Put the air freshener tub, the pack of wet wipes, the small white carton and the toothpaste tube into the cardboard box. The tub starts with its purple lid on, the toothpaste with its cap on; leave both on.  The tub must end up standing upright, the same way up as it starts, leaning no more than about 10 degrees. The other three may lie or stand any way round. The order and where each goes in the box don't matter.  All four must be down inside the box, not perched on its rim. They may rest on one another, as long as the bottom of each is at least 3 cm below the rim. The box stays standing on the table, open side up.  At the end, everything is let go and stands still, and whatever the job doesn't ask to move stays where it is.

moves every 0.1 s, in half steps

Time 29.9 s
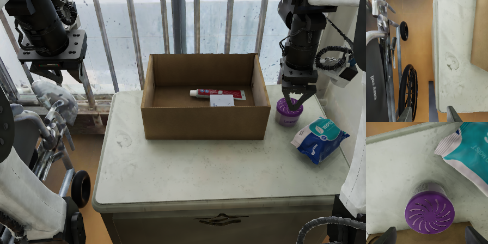C545 R559621387505600497481498402072 L443592371501597526600500499037

R498510506503498502512
R496524507506498502512
R496534507506498502506
R496542507
R498538511
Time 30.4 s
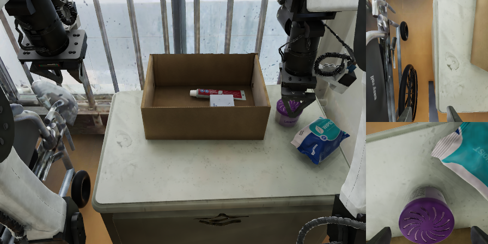C545 R559625386505600497481498402083 L443592371501597526600500499037

R497536512506498502500
R497534512
R496532509
R496534509
R497536505
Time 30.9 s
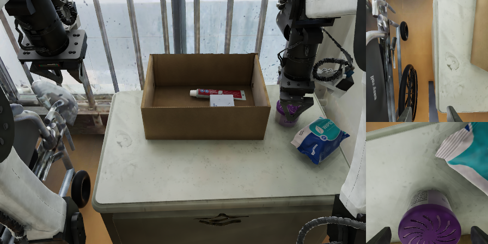C545 R559627387505600499481500402083 L443592371501597526600500499037

R496538507
R497540505
R498540503
R496542502497498501500
R497538501
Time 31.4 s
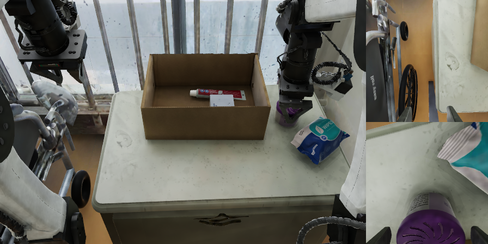C545 R559629387505600501481501402083 L443592371501597526600500499037

R496536502
R497536501
R498536499
R497536498
R497536498
R498530499
